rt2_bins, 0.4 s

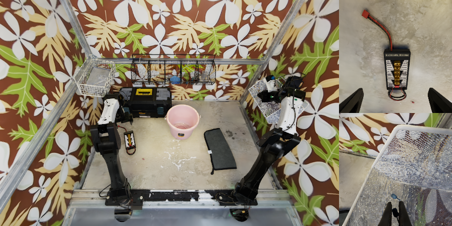R 519 -507 291, 75 13 -65, 19 -98 2, 7. L 402 365 126, -2 -1 -100, 30 -95 0, 89. Camera -117 66 894, 63 0 -78, 0 -100 0

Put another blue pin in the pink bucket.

0 128 128 127 128 128 128 249 128 128 128 128 128 128 12
